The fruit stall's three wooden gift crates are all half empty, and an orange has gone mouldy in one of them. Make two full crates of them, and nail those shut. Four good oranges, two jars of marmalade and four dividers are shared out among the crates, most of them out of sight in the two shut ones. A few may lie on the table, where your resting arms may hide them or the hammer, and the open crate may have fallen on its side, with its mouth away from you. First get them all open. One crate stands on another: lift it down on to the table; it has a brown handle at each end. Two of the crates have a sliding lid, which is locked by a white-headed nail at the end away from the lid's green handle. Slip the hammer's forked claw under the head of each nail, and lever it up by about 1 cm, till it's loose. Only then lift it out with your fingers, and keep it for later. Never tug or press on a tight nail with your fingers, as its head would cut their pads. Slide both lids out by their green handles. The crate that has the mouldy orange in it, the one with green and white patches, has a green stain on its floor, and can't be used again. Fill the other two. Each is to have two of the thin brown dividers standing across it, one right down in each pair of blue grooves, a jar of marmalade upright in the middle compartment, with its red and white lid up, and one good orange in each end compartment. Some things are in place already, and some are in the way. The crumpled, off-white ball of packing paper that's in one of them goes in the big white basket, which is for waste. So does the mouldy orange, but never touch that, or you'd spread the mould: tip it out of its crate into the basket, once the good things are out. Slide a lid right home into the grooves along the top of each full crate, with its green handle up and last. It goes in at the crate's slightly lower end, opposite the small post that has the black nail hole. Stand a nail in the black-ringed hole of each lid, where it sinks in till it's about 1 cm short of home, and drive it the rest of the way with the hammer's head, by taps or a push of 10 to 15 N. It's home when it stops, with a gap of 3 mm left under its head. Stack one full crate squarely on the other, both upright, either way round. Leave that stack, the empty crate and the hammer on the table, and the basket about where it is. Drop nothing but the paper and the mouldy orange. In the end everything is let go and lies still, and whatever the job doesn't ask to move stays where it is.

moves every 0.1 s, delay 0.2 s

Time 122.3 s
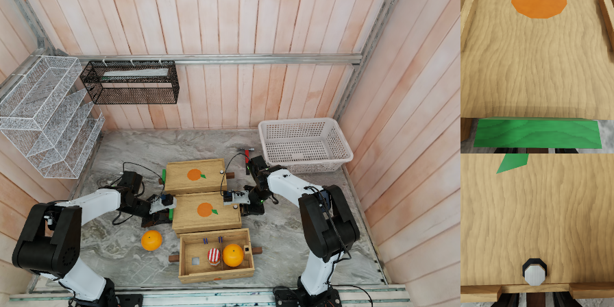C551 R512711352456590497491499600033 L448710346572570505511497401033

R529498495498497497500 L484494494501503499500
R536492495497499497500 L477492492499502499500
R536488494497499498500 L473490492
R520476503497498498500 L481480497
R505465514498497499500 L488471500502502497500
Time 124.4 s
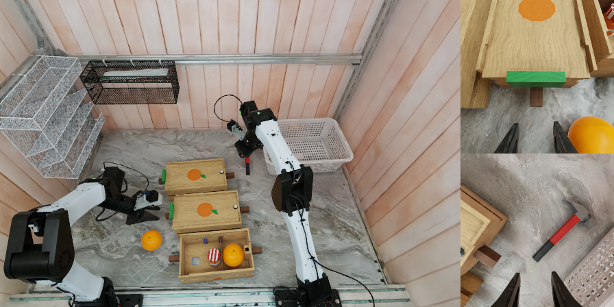C551 R514692408483595526578496563034 L438701345572569505510498401033

R505519535510541501500
R505523530508540501500
R507530526506536500500
R510537523504532499500
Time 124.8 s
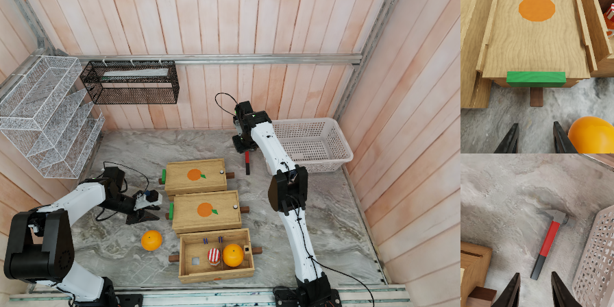C551 R514696415493593537595495530034 L438701345572569506510498401033

R513539510500523497500
R515536498496515495500
R514528493496509495500
R512513495499506495500
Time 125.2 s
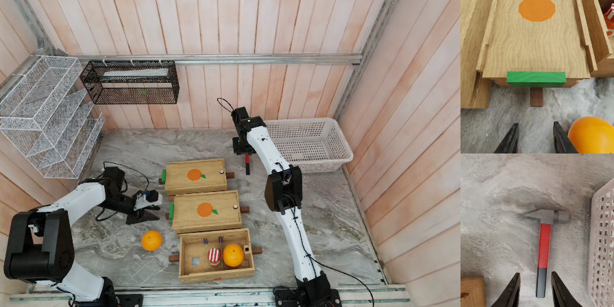C551 R516707416503594533600494506034 L438701345572569506510498401033

R508500502503504496500
R505487508507503498500
R504481512509502498500
R504482512508502498500
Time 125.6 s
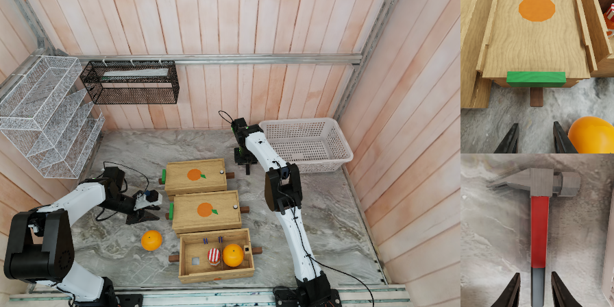C551 R518715411507597525600492504034 L438701345572569506510498401033

R503485512507502498500
R504487511506502498500
R503488510506501498500
R502492507504501499500
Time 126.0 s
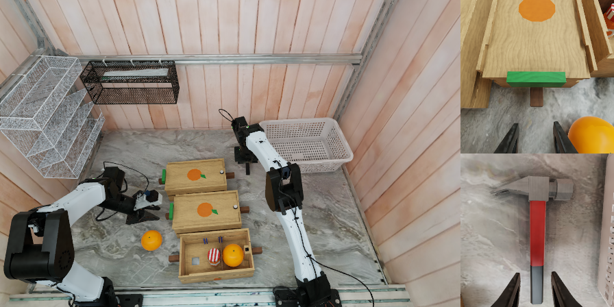C551 R519713413508596528600491503034 L438701345572569506510498401033

R501495504
R500495502
R499496502
R499496501
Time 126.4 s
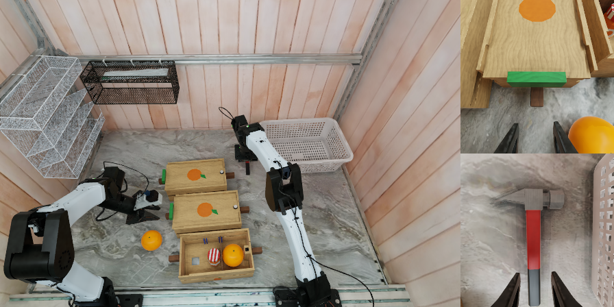C551 R519712414509595531599490501034 L438701345572569506510498400033

hold
hold
hold
hold
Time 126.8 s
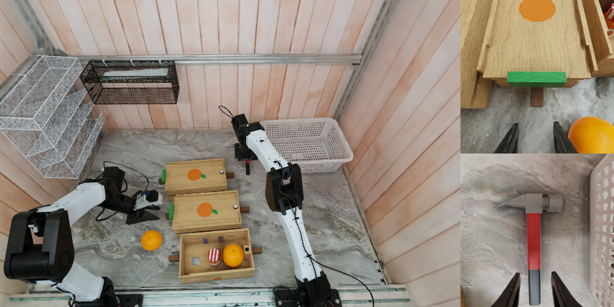C551 R519711415509594532600490501034 L438701345572569506510498400033

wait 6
R500508499
R500513500
R499514500500500500500
R499516502
R499515502
R499513503
R499512503
